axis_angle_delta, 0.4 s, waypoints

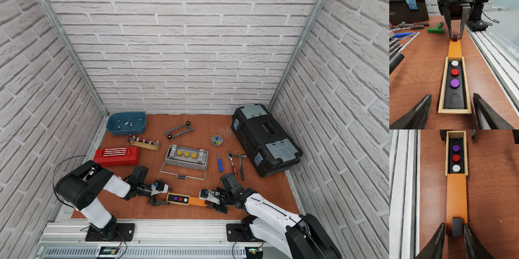R 121 -133 28, 7 63 -78, 99 -13 -1, 31. L 156 63 23, -10 -89 -44, -99 13 -4, 61. Camera -123 -59 886, 64 0 -77, 0 -100 1

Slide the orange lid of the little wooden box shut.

right position: 0.4 0.2 0.4; rotation: 0.60 -0.79 -0.15 1.2; gripper: 3.2
left position: -0.4 0.3 -0.8; rotation: 0.60 0.80 0.06 2.2; gripper: 6.1
